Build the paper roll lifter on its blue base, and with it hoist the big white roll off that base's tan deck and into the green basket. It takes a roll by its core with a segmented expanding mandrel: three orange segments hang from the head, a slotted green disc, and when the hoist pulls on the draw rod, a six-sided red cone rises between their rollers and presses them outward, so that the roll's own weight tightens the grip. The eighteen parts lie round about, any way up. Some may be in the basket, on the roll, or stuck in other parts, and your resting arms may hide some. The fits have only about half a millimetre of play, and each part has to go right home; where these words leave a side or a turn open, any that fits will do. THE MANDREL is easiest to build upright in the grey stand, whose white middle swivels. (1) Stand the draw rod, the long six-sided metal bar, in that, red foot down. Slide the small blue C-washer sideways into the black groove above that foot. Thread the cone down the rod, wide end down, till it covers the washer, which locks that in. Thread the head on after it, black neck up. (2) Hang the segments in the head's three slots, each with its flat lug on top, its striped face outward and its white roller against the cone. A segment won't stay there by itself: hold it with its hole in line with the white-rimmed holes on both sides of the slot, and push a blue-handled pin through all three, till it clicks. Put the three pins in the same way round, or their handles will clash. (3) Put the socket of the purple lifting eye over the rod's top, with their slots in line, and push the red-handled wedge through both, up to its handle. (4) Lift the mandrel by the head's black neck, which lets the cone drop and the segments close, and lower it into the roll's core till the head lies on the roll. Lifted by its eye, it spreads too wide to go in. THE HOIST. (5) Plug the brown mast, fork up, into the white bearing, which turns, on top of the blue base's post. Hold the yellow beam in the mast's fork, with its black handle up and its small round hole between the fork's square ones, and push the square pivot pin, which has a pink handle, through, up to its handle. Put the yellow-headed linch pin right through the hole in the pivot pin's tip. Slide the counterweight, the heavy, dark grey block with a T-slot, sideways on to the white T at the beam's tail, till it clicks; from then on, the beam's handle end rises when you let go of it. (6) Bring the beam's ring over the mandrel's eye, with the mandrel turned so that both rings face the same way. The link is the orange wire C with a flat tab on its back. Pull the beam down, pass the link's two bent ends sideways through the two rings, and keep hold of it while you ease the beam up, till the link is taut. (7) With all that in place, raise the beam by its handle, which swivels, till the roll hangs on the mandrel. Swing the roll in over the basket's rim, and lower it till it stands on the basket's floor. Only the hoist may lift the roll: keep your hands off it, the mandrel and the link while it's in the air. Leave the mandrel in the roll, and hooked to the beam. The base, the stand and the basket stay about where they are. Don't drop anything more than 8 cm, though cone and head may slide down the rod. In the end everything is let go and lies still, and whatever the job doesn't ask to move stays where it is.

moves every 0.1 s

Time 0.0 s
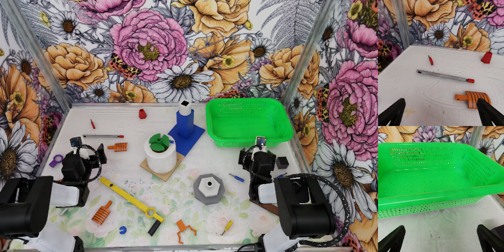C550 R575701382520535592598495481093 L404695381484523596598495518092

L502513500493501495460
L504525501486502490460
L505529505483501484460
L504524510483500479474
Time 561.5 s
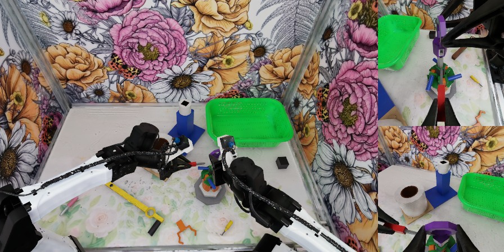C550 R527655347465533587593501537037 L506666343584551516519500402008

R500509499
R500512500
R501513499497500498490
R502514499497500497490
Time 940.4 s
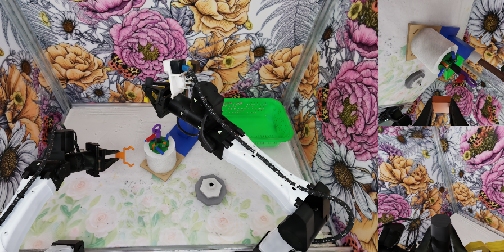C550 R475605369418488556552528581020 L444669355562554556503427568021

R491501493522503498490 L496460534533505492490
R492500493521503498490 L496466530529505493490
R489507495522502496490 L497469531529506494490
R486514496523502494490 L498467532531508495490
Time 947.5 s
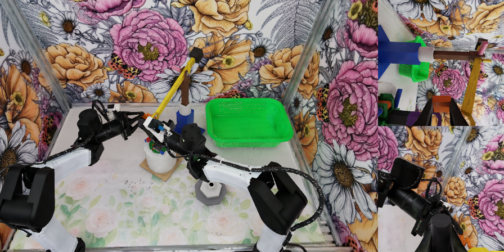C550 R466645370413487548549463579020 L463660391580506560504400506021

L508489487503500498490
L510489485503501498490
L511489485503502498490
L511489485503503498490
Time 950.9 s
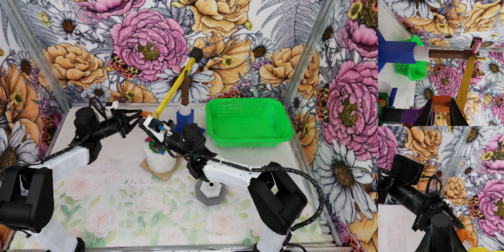C550 R466645370413487548549464579019 L462657391582504558502400505021

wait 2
L502505499500499501490
L503508498499497502490
L504509498499497502490
L505507495
L507503493501500501490
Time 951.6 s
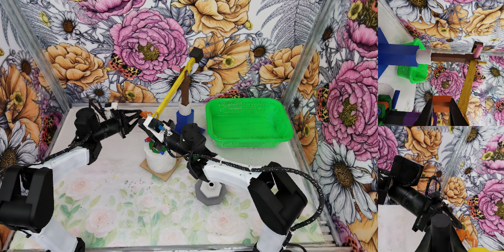C550 R466645370413487548549464579019 L461658392579506561502400507021

L510499490
L510495489503503501490
L509494489503503501490
L507493489503502501490
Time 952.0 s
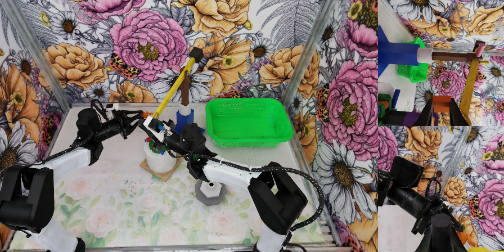C550 R466645370413487548549464579019 L462659392580506560502400507021

L507493490503502501490
L506493490503502501490
L506492490504502501490
L505492491504501501490
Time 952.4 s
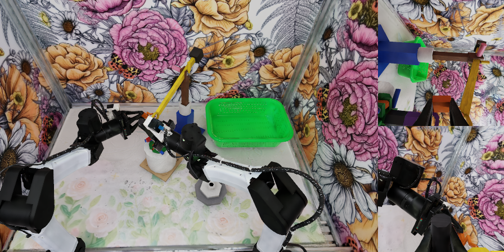C550 R466645370413487548549464579019 L462659392580506560502400508021

L505492491504501501490
L504493492504501501490
L502497495
hold
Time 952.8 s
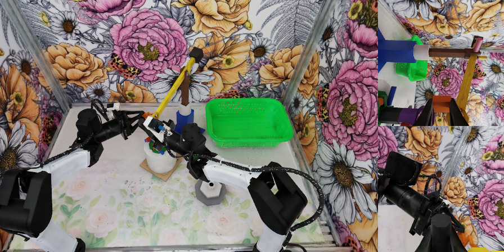C550 R466645370413487548549464579019 L464657390580505560503400504021

hold
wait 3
L501498500
L501497500
L502497499500499499490
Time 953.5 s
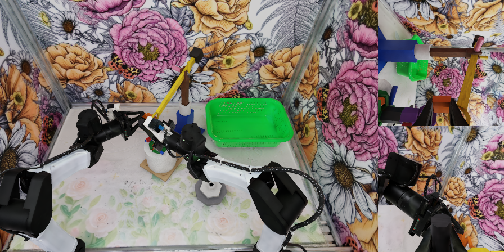C550 R466645370413487548549464579019 L464657389580505559503400504021

L503498498
L503498497
L502496497
L502495496
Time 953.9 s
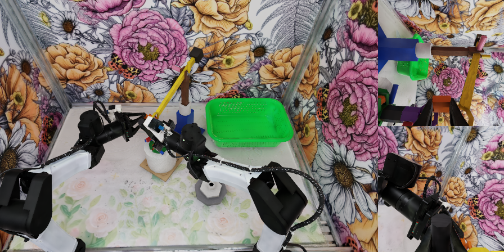C550 R466645370413487548549464579019 L465658388580506559504400505021

L503495495
L503496496
L501495499
L500495500
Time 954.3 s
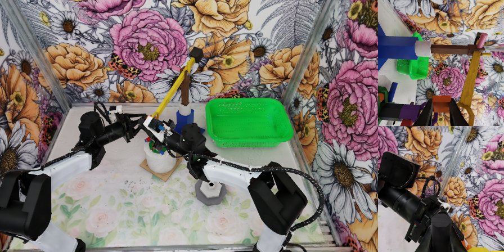C550 R466645370413487548549464579019 L466658387580506559504400505021

L499495501
L499495500
L499495500
L499496500
L500496500
L500498500
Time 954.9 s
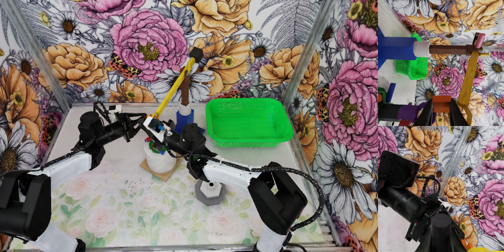C550 R466645370413487548549464579019 L466657387580505560503400504021

hold
hold
hold
hold
R498495499498501501490 L497493502504500499490
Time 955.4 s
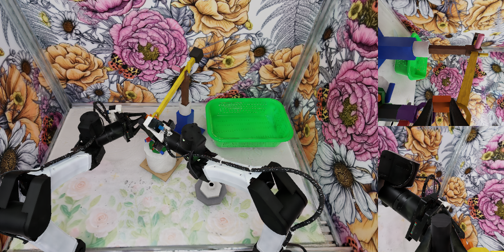C550 R466645370413487548549464579019 L466657387580504560502400504021

R496490498496501502490 L494487503508499498490
R497488499495501502490 L494487502508499497490
R497486499494501502490 L496489501507499497490
R497486498494500503490 L496490500507499497490
